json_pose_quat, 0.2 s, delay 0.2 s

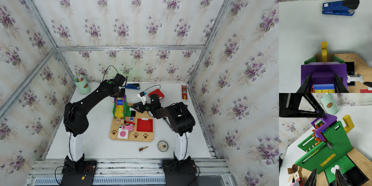R 390 -22 114, 28 92 -27, 76 -39 -52, 30. L 454 86 173, 49 -2 -87, -6 -100 -1, 35. Camera -127 -60 887, 64 -1 -77, -1 -100 0
{"right": {"position": [0.390, -0.022, 0.114], "rotation": [0.483, -0.748, -0.272, -0.365], "gripper": 0.030}, "left": {"position": [0.454, 0.086, 0.173], "rotation": [0.004, 0.967, -0.029, 0.251], "gripper": 0.035}}

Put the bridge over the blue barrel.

{"right": {"gripper": 0.029}, "left": {"position": [0.457, 0.086, 0.163], "rotation": [0.006, 0.966, -0.027, 0.257], "gripper": 0.000}}
